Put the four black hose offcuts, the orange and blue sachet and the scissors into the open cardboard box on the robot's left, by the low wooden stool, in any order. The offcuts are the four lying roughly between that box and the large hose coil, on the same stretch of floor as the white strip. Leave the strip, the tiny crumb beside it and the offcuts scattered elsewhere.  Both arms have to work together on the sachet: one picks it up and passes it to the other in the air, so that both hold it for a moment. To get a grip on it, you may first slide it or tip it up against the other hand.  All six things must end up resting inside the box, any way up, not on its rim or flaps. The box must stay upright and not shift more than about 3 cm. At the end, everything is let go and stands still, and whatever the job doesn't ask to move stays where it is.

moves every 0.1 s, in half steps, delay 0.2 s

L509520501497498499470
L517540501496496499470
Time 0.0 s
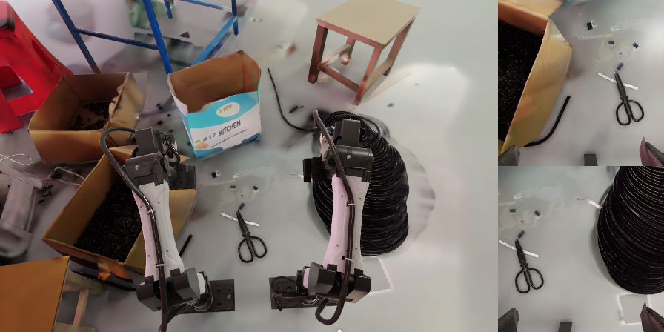C555 R550669361502588547600497501092 L442670358499589545600499504092

L537580503491492499486
L551604500489488497500
L558626496484482497500
L558636496482478497500
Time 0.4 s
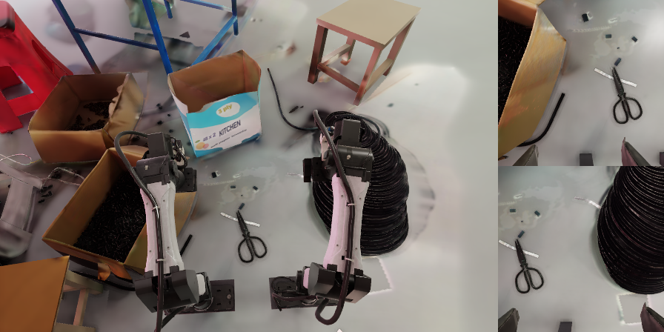C555 R550669361502588547600497501092 L448683360501592539600497503063

L558640498481474500500
L559642500481474500500
L558650502479472499500
L556654498477472499500
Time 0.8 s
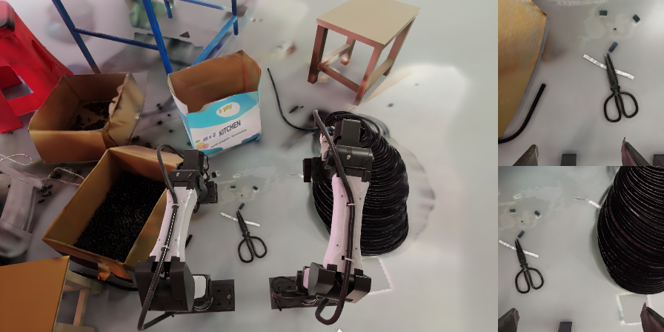C555 R550669361502588547600497501092 L460708361501596529599496509063

L559652500477474499500
L559652500479474499500
L561652499479474499500
L560652497477476499500
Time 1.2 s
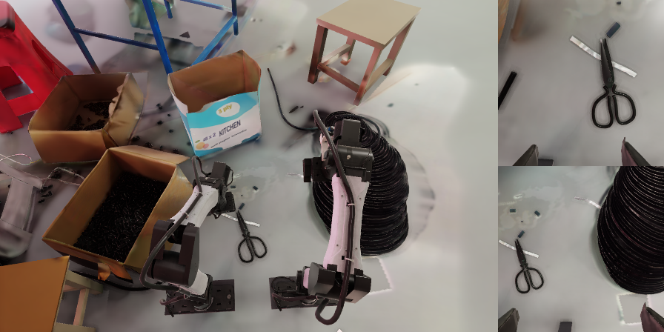C555 R550669361502588547600497501092 L472735362500599516598497519063

L560646497478478497500
L561640499480478496500
L556610505484480495500
L554584516489484493500
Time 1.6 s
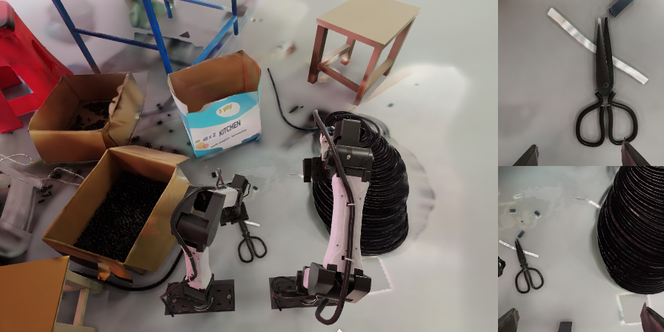C555 R550669361502588547600497501092 L480762360497600502596502528063

L542546526499488492500
L533524525502492493500
L523506520503494495500
L520500521504496494500
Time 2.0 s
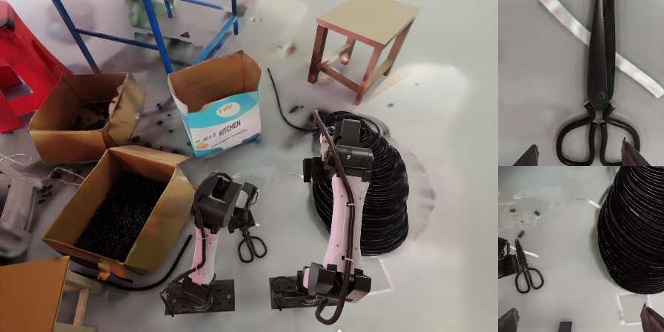C555 R550669361502588547600497501092 L485774360498600496594503534063

L517498520505498496500
L516498518
L514498518
L514498518
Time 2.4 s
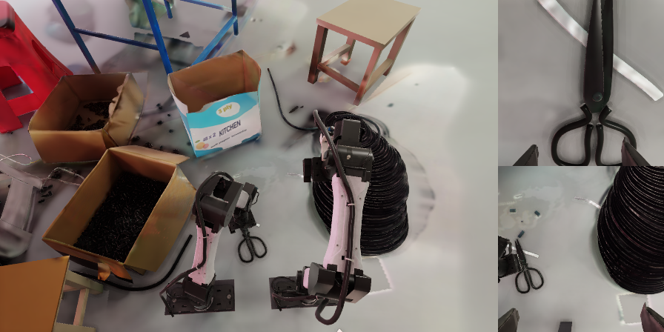C555 R550669361502588547600497501092 L485775360499600496593503535063

L511498515
L507500508
L505500503
hold
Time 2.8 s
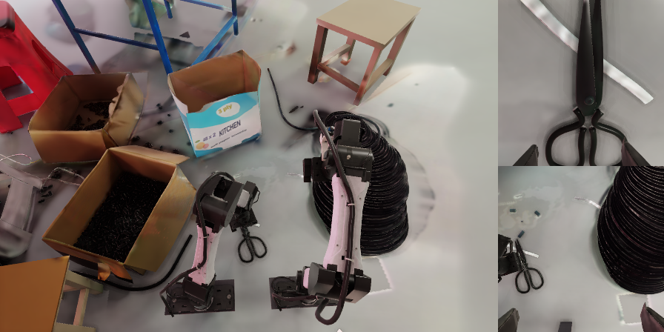C555 R550669361502588547600497501092 L487774362500600498593501536063

hold
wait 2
L506524504
L511546509500498500500
L509560501
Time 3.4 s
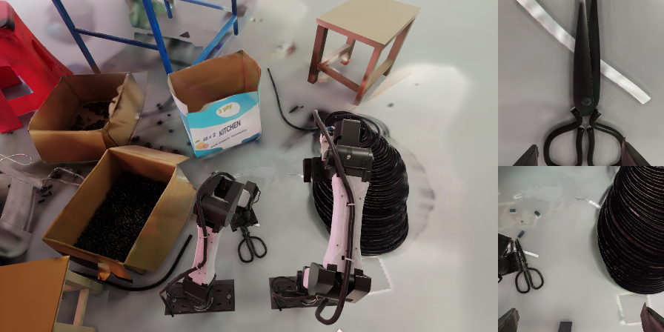C555 R550669361502588547600497501092 L488775363500600498593500536063

L503558495
L499544496
L497534499
L497522499
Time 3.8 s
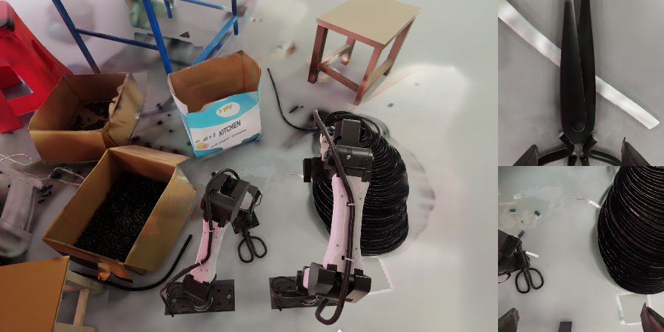C555 R550669361502588547600497501092 L489785363500600498593501536063

L497518499
L497514499
L499514498
L497512499
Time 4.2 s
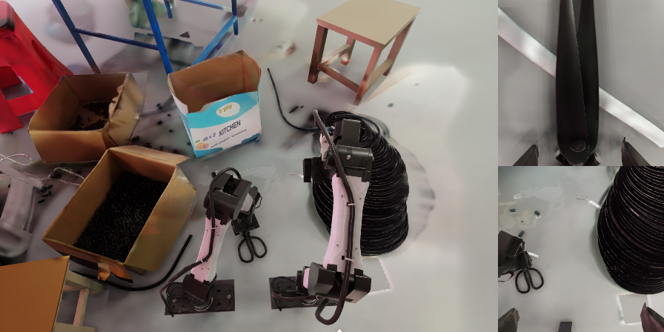C555 R550669361502588547600497501092 L489789363500600498593501536063

L497510497
L496512495
L496514493
L496516493498500501494
